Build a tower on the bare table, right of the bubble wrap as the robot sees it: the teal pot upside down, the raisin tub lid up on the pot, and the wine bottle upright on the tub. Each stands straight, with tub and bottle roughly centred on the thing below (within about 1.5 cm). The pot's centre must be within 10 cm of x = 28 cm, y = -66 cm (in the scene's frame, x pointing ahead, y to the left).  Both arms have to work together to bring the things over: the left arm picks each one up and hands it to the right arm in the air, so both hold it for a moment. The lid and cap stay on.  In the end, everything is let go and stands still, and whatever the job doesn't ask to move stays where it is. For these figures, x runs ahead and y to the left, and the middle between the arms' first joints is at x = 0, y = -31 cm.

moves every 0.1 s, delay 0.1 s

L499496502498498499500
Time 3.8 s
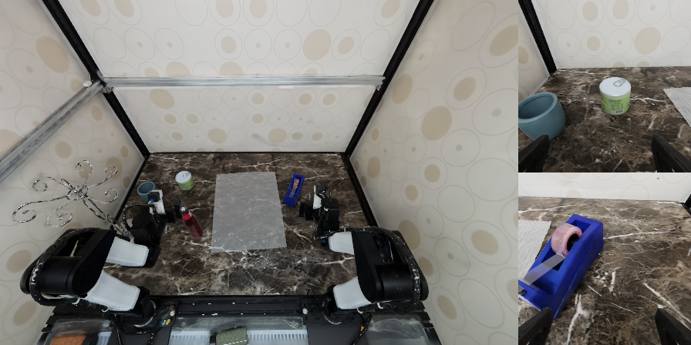C550 R562682365499547588600498503095 L407672359491520598599509507096

L498492505497495497500
L496482509494491495500
L495474512492487493500
L492474511487483492500
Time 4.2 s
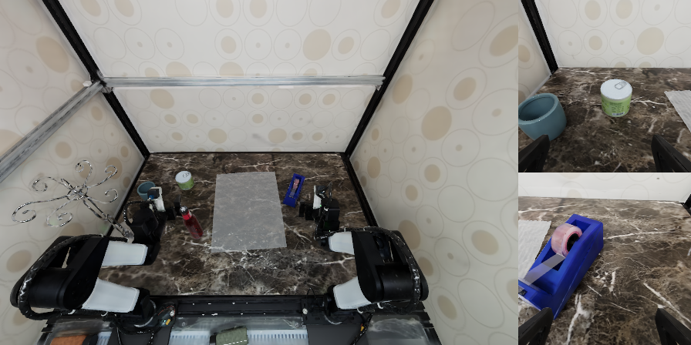C550 R562682365499547588600498503095 L407668361488522597599507511096

L488482508481480491500
L485492504476477490500
L482497501474476490500
L481502498475475491500
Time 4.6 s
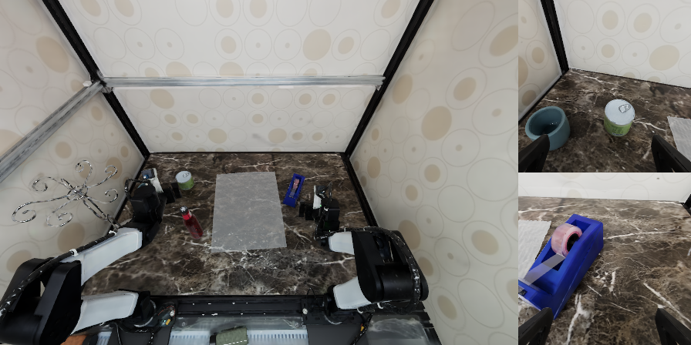C550 R562682365499547588600498503095 L406654369474535590596498528096

L481505497477473493500
L481515498478472495500
L480520498480471496500
L476522498485469498500
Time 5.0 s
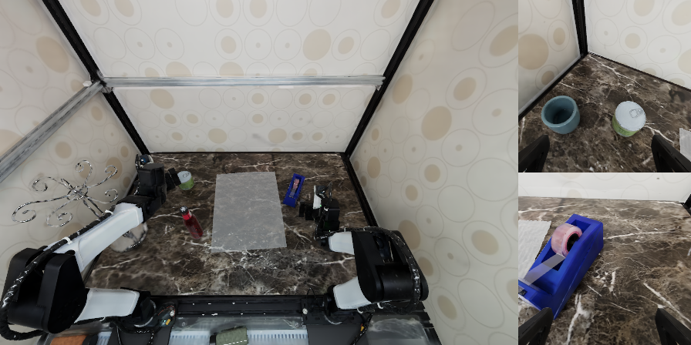C550 R562682365499547588600498503095 L402653373458552574586498551096

L474522498490468500500
L474525498494468502500
L474526498497468504500
L474528498501468507500
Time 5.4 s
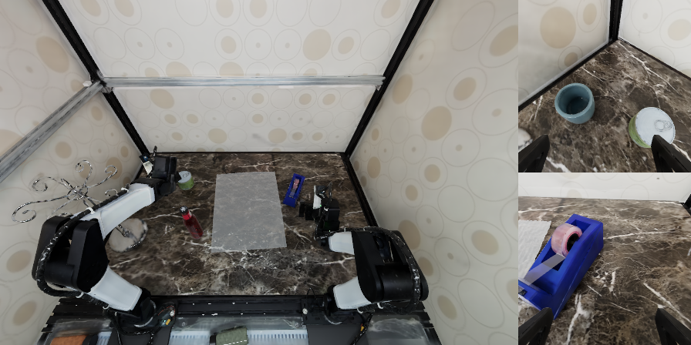C550 R562682365499547588600498503095 L396662375440559554568503573096

L474526498503470508500
L479517496503477508500
L481511495504480508500
L483506496505483508500
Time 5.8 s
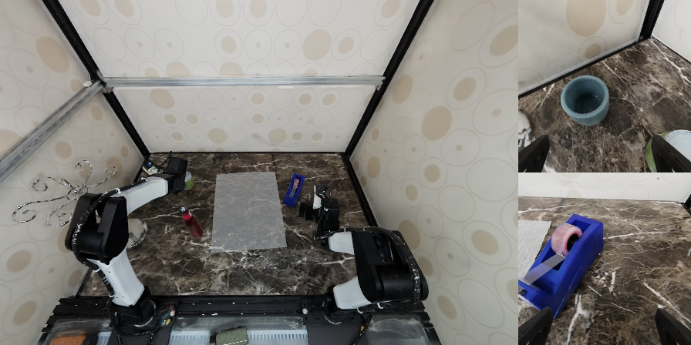C550 R562682365499547588600498503095 L392672376428556541552505585096

L484507497505485508500
L485509496503487508500
L486506495501489507500
L487502497501490506500
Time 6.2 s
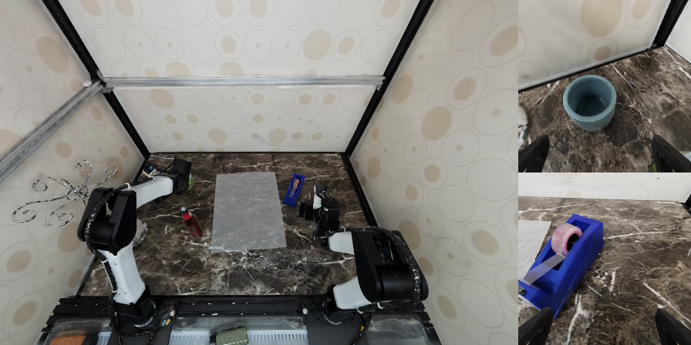C550 R562682365499547588600498503095 L390676376421551535541502591096

L487500496501491506500
L488502495500492506500
L488505494499492507500
L488505495499492507500
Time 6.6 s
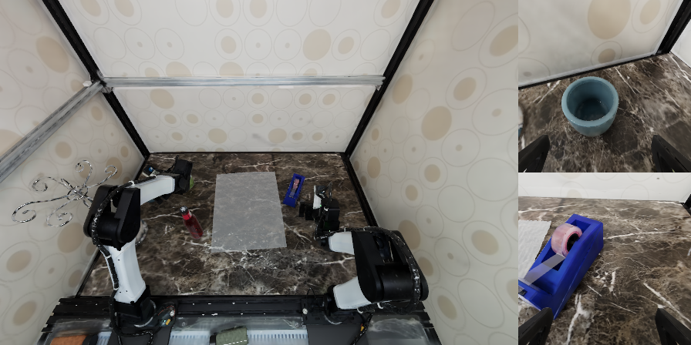C550 R562682365499547588600498503095 L388678377418549531535499594096

L489502495498493506500
L490499494498495506500
L491496494498496505500
L492496494497497505500
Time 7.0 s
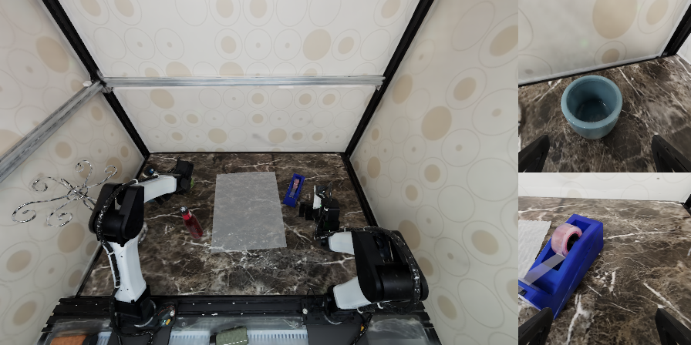C550 R562682365499547588600498503095 L387680377417547529532498595096

L493497494497497505500
L493496494497497505500
L494497495497497504500
L496499497498498503500
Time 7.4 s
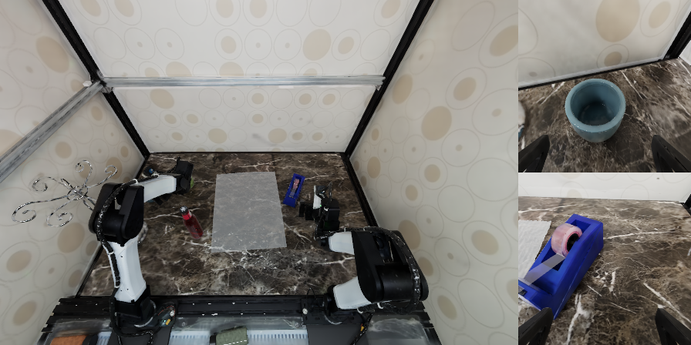C550 R562682365499547588600498503095 L386679377415546527531500595096

L498500498
L500501498
hold
hold
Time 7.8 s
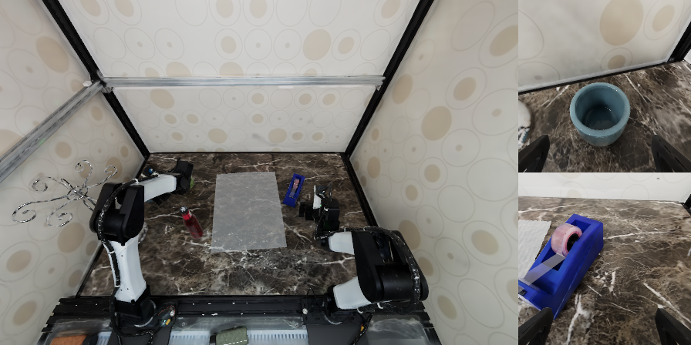C550 R562682365499547588600498503095 L385678376414544525529502596096

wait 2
L494506502
L487510504
L479516505
L477520505
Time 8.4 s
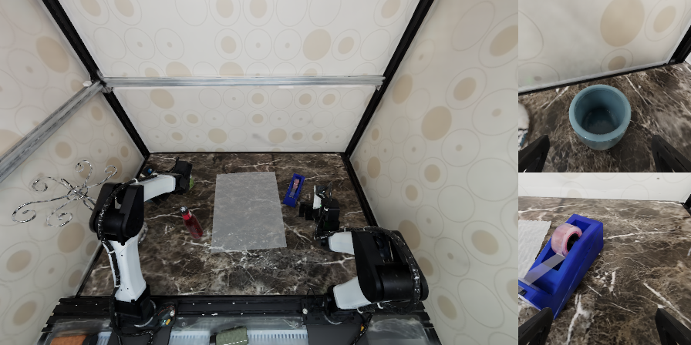C550 R562682365499547588600498503095 L383679376413543525528501596096

L481520506
L487517508499503498500
L491513509500504498500
L493511508500504498500
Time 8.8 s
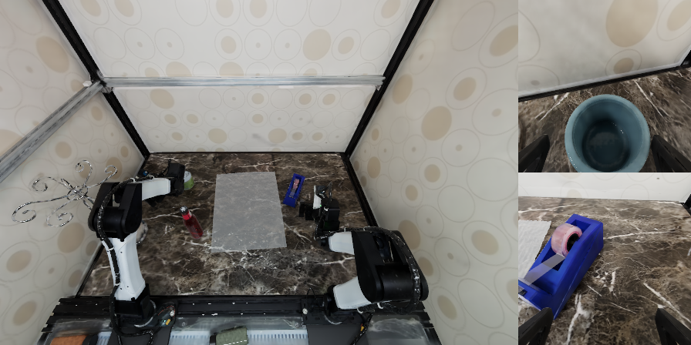C550 R562682365499547588600498503095 L375684377412542523526503596096

L494512506500504498500
L494513505499503497500
L495513504499503497500
L495512504499503497500
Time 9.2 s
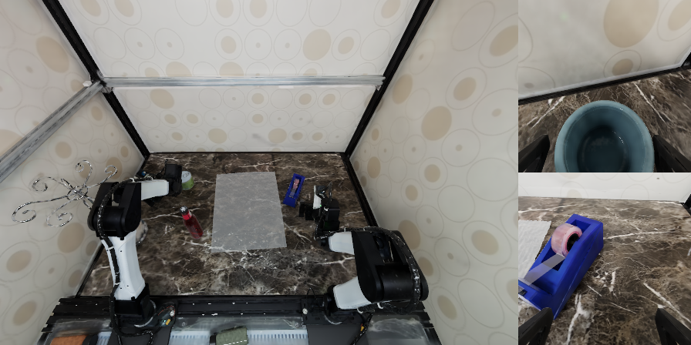C550 R562682365499547588600498503095 L372686378412542523527503596096

L496510505500503497500
L498509504500503497500
L500508503500503497500
L502507502499503498500
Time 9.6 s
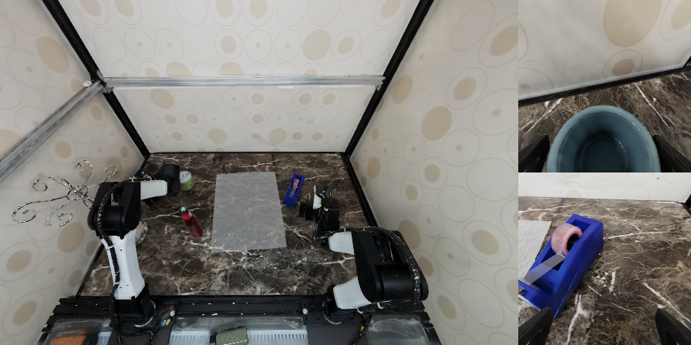C550 R562682365499547588600498503095 L371687379413543524527502596096

L502507501499503498500
L502507501499503498500
L502508501499503498500
L502506501500502498500
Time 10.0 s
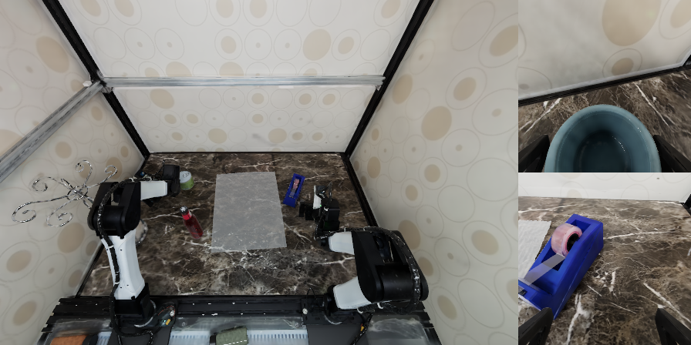C550 R562682365499547588600498503095 L371687379413543524528503596096

L501503502
hold
hold
hold
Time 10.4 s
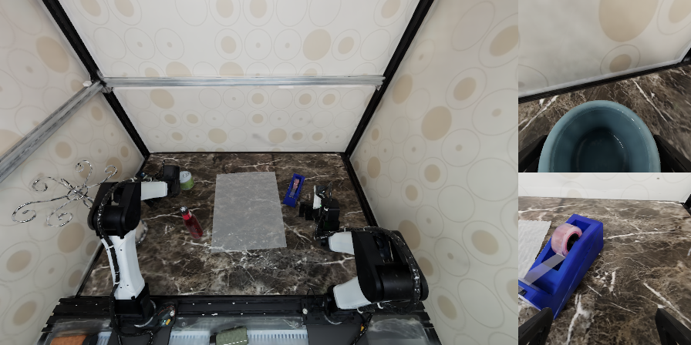C550 R562682365499547588600498503095 L371688379414544526530502595096

hold
hold
L500500499499500500493
L500500499499500500493
L500500499500500500486
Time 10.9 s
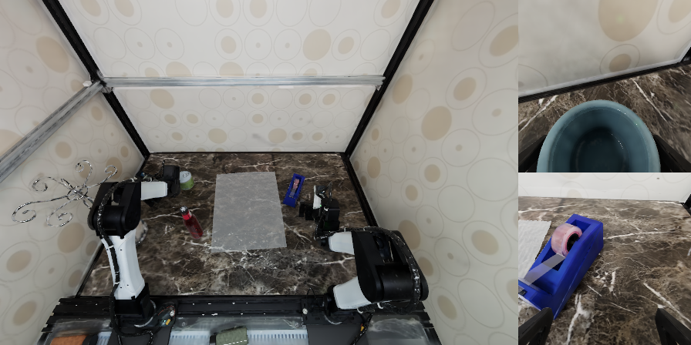C550 R562682365499547588600498503095 L371688379414544526530502595091

L500500499500500500486
R499498499501499501500 L500499499500500500486
R499495498501497501500 L500499500500500500486
R498492497502495502500 L504491499500500500486
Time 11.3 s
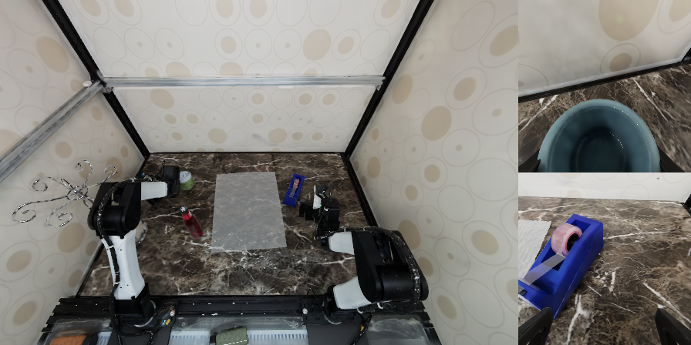C550 R562682365498547588600498503095 L371689379414544526530502595074

R497490495503494502500 L507485498500500500493
R497488494503493502500 L511476497500500500493
R495489494502492502500 L514467495500499500493
R494488494503492502500 L521459497502501500490
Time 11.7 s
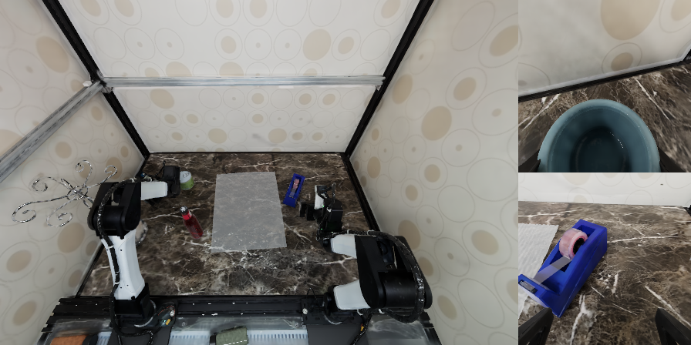C550 R562679364493544589600500508095 L373688377414546524529505595074

R493489494503491503500 L525451500506502499490
R492489493503490503500 L531444503512504497490
R491487494503489503500 L534439505515505495490
R491489494502490503500 L530444506516504495490
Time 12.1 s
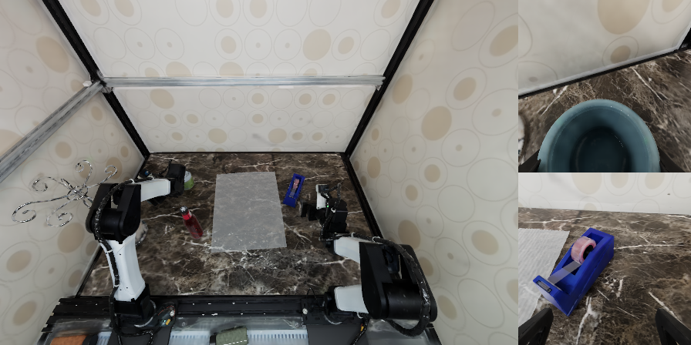C550 R561676364486541590599502514095 L380683376417549526534507594074

R489488495503489503500 L532449505516505492490
R487487496503488503500 L534453504515506489490
R487486497503488503500 L534455503515507489490
R485482499504487503500 L539454504516508487490
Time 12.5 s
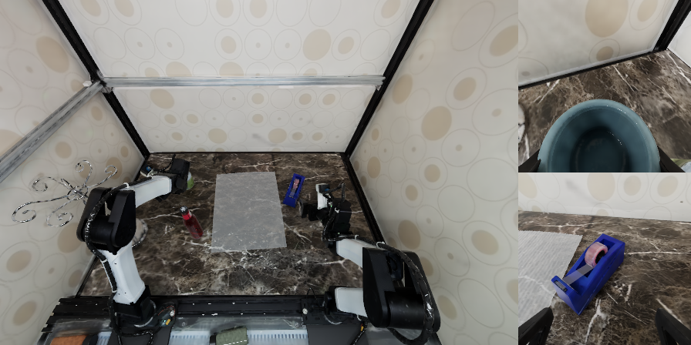C550 R558673362475538589597505525095 L391674377425554537541495591074

R484479501505486504500 L541456505517509485490
R485478503506488503500 L535463503515508486490
R484475505507487504500 L537466504515509485490
R483474505507486504500 L540466504515509484490
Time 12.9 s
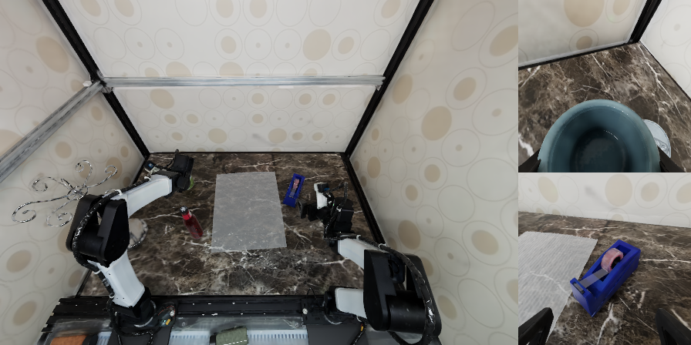C550 R554670362466536587594507534095 L401668377435559548548482586074

R485475505507488503500 L536468505515508486490
R484476505506487503500 L540465505516509484490
R482478504506486503500 L542464505517509483490
R484480505505488503500 L536464506517508484490
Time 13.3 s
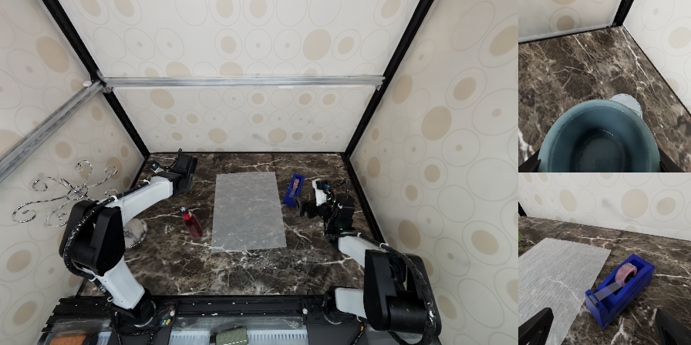C550 R549664363455530584589509544095 L412666377448564557553472580074

R483481505505487503500 L541462508519509482490
R481482505504486503500 L543461508520509481490
R483483504504487503500 L538462508519508483490
R482482504505486503500 L543459509520509481490
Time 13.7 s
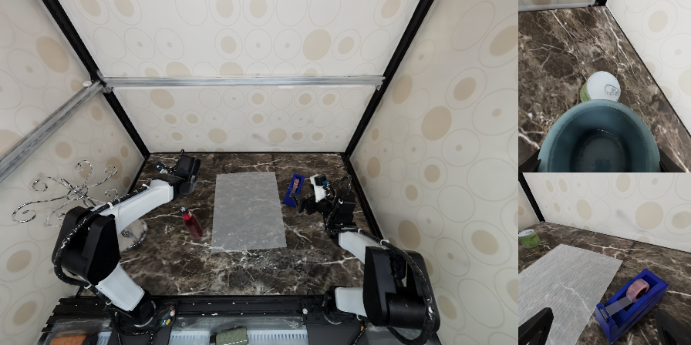C550 R545659365446525580584509554095 L423664377462566565555460573074

R480482504504485503500 L546457509520510479490
R482484504504487503500 L540458509519508481490
R480481504505486503500 L544456508520510480490
R478482503505485503500 L547454508521510478490
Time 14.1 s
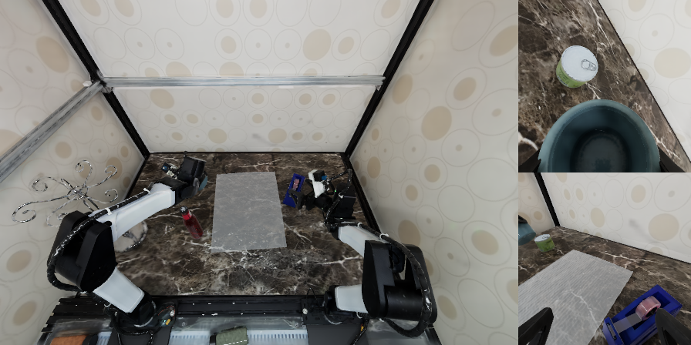C550 R541655367437520575577510562095 L434662377478565572555448565074

R480483503504487503500 L541455507520509480490
R480480503505486503500 L546451508521510479490
R479479503506485503500 L548449508522510477490
R481482503505487503500 L542449508520509479490
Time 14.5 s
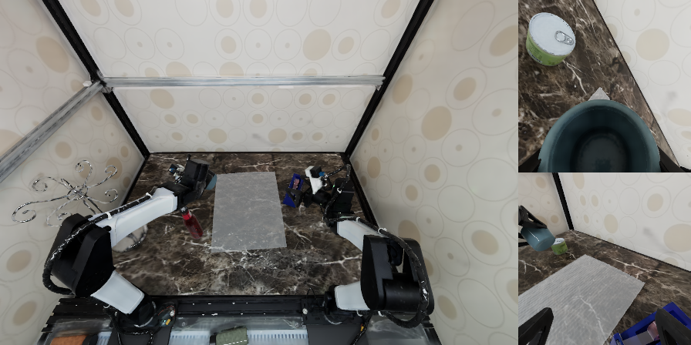C550 R536651368427516567569509572095 L446660377495562578553435555074

R480482502505486503500 L546447507521510477490
R479481502505485503500 L548444507522511475490
R481481502505486503500 L543445506521510477490
R480481502505486503500 L548443504521511476490
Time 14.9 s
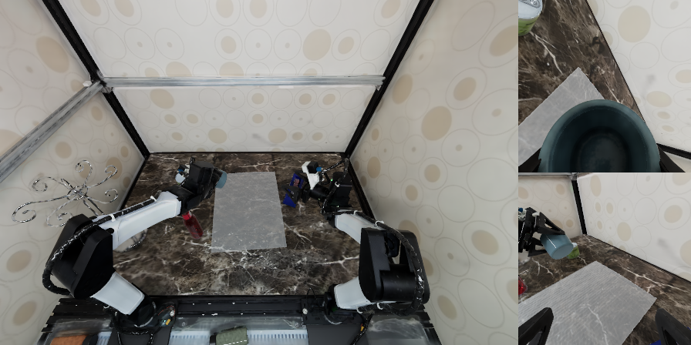C550 R530646370420511559559508580095 L458659377511556582548425545074

R479481501505485503500 L550440504521512474490
R482483501504487503500 L544442504520510476490
R481482502504486503500 L547443504520512475490
R481482501503485503500 L549444503520512474490
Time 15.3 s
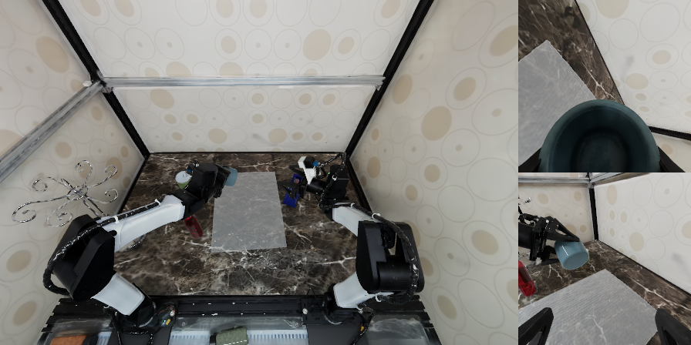C550 R526642370414508551551505586095 L468654377524548584541416536074

R482484501502487503500 L544449503518511476490
R482484500502486503500 L548451501518513476490
R482486499502486503500 L548450500518513475490
R484487501502488503500 L544450500518512476490
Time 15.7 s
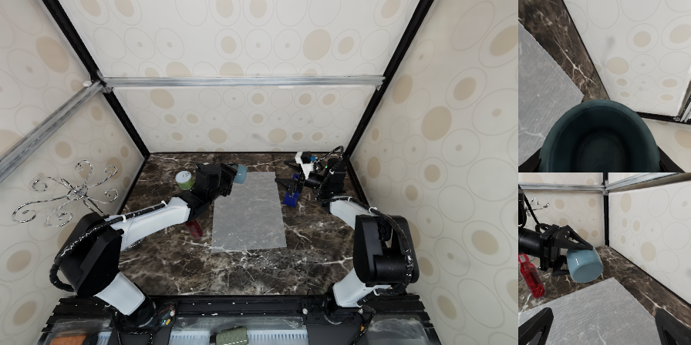C550 R521638371409504541541502591095 L479651377539537584532409526074

R486488500501489502500 L541448499517511477490
R488489499501491502500 L537446498517510478490
R489490500500492502500 L532446498517509479490
R490494500499493502500 L530445498516509480490
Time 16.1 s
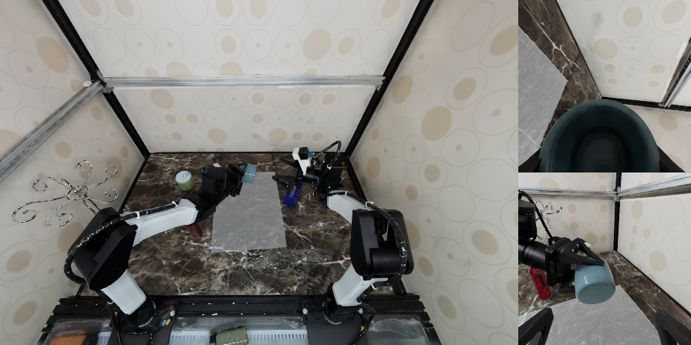C550 R517634372405501532532500595095 L489650377550528582522404519074

R492496500499494501500 L526445498516508481490
R493495501499494501500 L523445499515507482490
R493494501500495501500 L521444499515506483490
R493496501499495501500 L521444498515506483490
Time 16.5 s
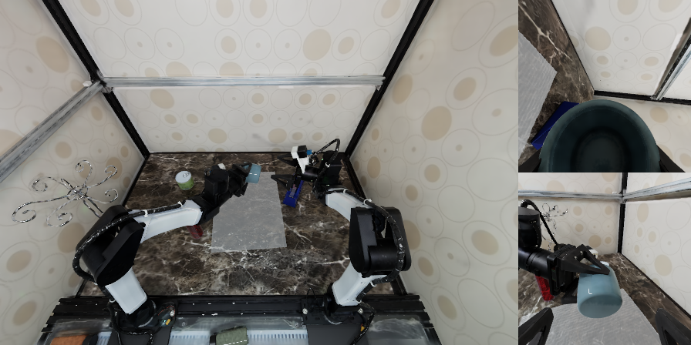C550 R516632372404500528528499596095 L493650376555523580517403516074

R493498500499495501500 L521443498515506483490
R493497501499495501500 L521442498515506483490
R494496501499496501500 L518442499515505484490
R495497501499497501500 L515442499514504485490
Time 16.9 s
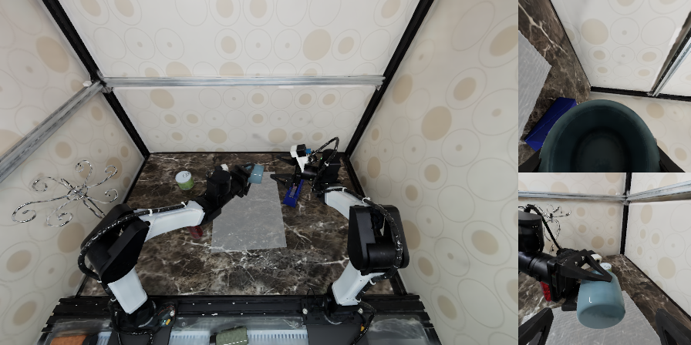C550 R515632372403500526526499597095 L496650376558520579515402515074

R496498500499497500500 L513442500514504485490
R496498501 L512443499514503486490
R496499501 L512444499514503486490
R496500501 L511445499513503487490
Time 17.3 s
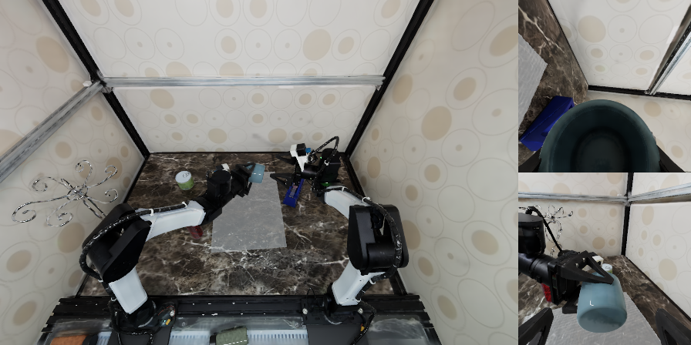C550 R515631372403499525525499597095 L497648376559518579512402513074

R497502500 L510449499512503488490
R498503500 L505460499510502490490
L501473499508501493490
L499482498505500496490
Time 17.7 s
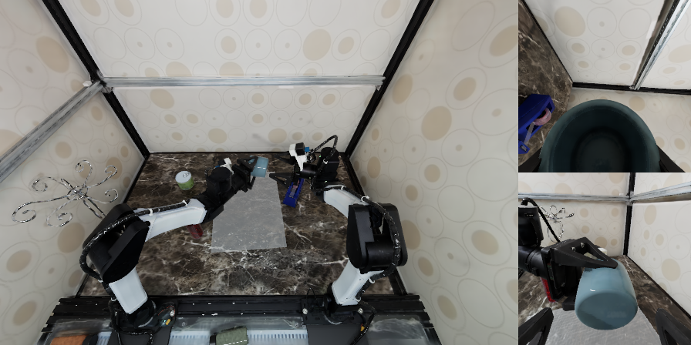C550 R514632372403500523523500597095 L500638377562506579504400505074

L499488498503500497490
L498492499
L498494499
L498496499
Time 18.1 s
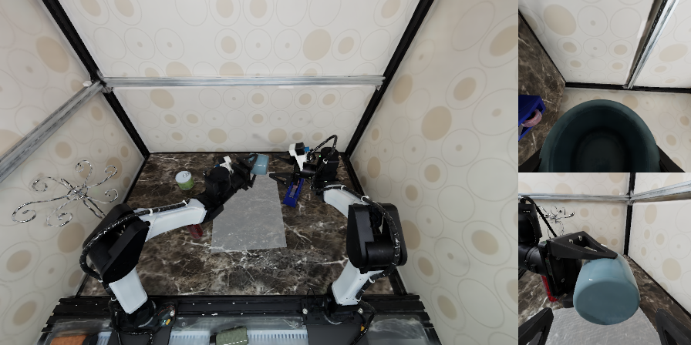C550 R514632372403500523523501597095 L500636377562503579502400503074

L499497499
L499498499
hold
hold
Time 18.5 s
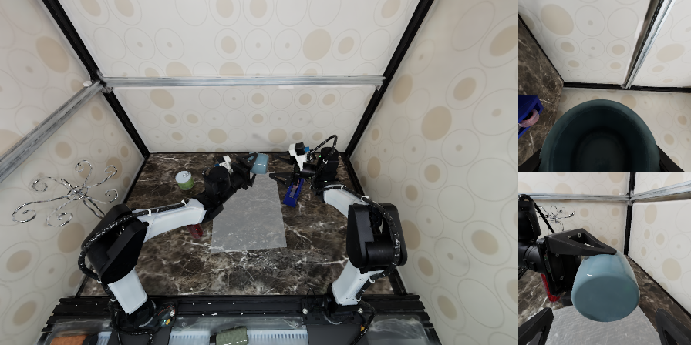C550 R514632372403500523523501597095 L500635376562502579501400502074

L499502500
L499503500
L499502500
L500502500
L500503500
L500502500
L500502500
R493500502 L500503500
R487500503 L500502500
R480501506 L500502500
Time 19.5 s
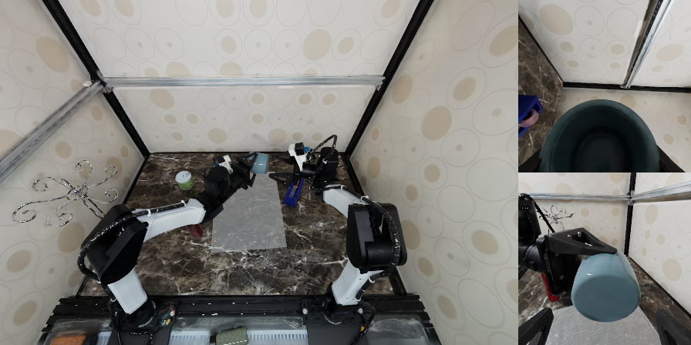C550 R512632372402500521521500598095 L500635376562502579501400502074

R479501507 L500502500
R482500509 L500502500
R486500509500504500500 L500502500
R493499508500504500500 L499502500
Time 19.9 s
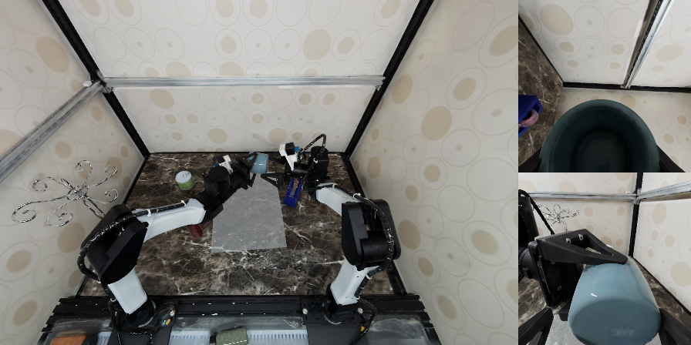C550 R505632373402500519519500598095 L500635376562502579501400502074

R495499508500504500500 L500502500
R495499507500503500500 L500502500
R493500507 L499502500
R492501506
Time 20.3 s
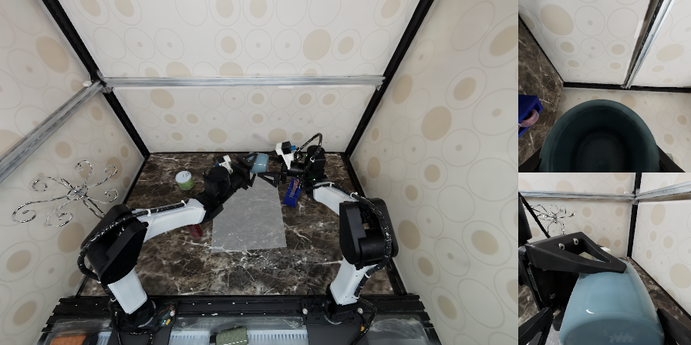C550 R503632373402500521521500598095 L500635376562502579501400502074

R492501506
R494501506499503500500
R497500506499503500500
R499500505
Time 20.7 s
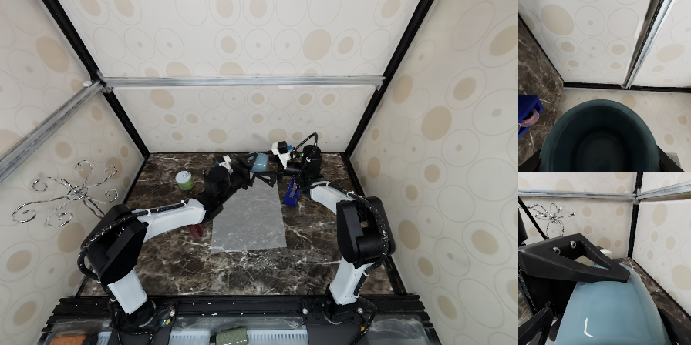C550 R500632374402500520520499598095 L500635376562503579501400502074

R501501505
R501501504
R501501504
R501501504
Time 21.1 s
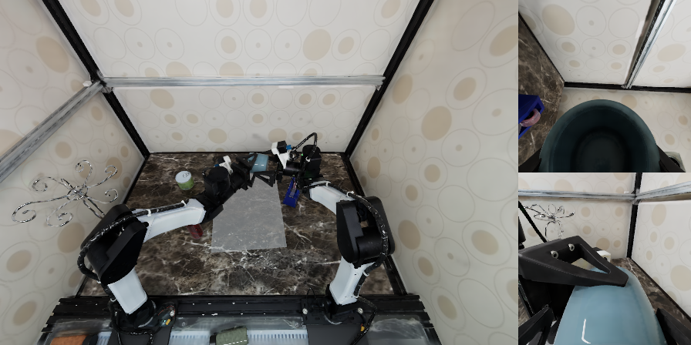C550 R500632374402500521521499598095 L500635376562503579502400502074

R501501503
R501501502
hold
hold
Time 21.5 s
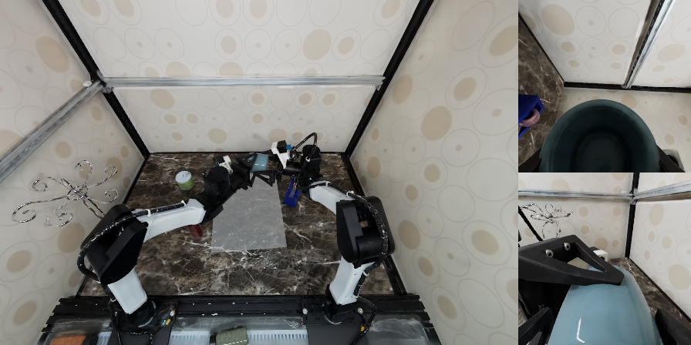C550 R500632375403500523523499597095 L500635376562503579502400502074

hold
hold
R500500500500500500493
R500500500500500500493
